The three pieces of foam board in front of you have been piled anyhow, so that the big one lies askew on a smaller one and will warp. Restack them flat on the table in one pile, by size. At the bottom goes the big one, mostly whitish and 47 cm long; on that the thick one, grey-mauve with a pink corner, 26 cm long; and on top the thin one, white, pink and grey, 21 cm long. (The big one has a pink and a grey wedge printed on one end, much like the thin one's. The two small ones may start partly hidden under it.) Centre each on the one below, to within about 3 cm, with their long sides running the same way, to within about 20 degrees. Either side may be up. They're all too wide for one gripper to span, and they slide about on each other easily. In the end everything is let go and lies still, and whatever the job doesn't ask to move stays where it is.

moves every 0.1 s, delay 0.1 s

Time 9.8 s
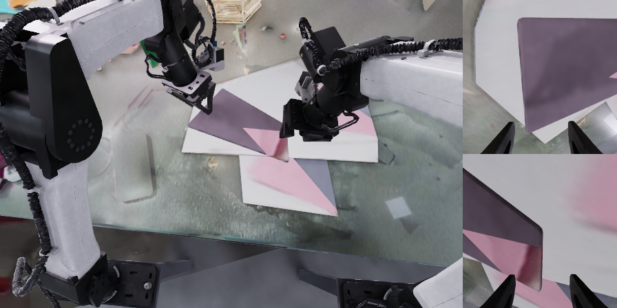C568 R525628313474597501596526494054 L472629335522596482575471440054

R490497509502500505500 L504503508502503496500
R490498508502499505500 L504504508503502496500
R491499508502499505500 L505505508503502496500
R491498508502499505500 L505504508503502496500
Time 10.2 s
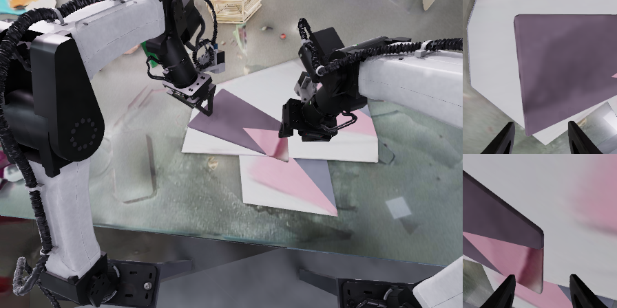C568 R525628314474597501596526494054 L472630334522596480574470439054

R491498507502499504500 L505503508503502496500
R492497506501499504500 L504503508503502496500
R492497506501499504500 L504503508503502496500
R492497506501499504500 L504503508503502496500
R492496506501499504500 L504503507503502496500
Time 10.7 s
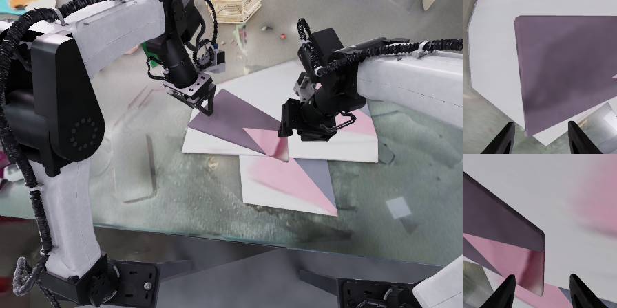C568 R524629314473596501596527494054 L472630335522596481574470439054

R493496506502499504500 L504502506502501497500
R494495506502500503500 L502501505502501497500
R496495505502500502500 L501501503
R498496504 L500500502
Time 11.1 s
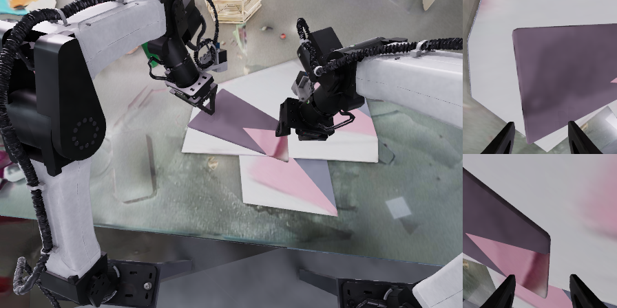C568 R523628315471596501595529494054 L474631336525595482572469437054

R499498502
L497500500
L497500499
L498500499
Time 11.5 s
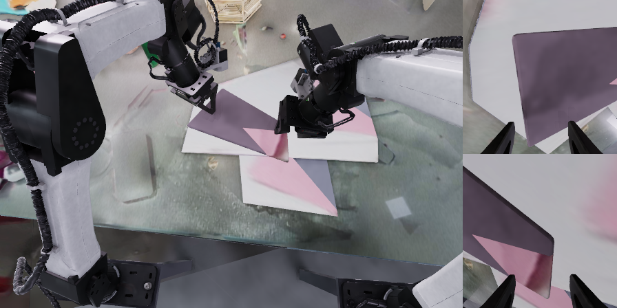C568 R522628316470595502595530495054 L474631336526595483571469437054

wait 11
R501499499 L500498500
R501498499 L500497500
R500496499 L500495500
R500493500 L500493500
R498493500 L500493499
R495493501 L499493497
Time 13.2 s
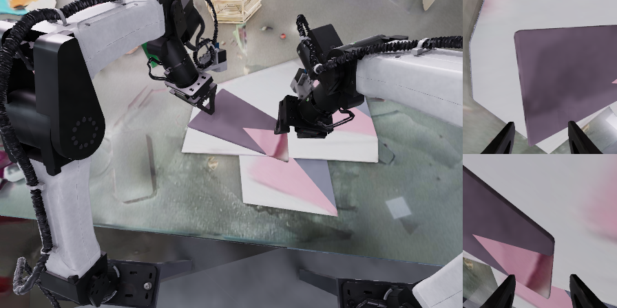C568 R522627316470595502595530495054 L473631336526595482571469437054

R493497501 L499496496500499501500
R492502501 L499499494
R494507500 L500502496
R497511501 L501502499
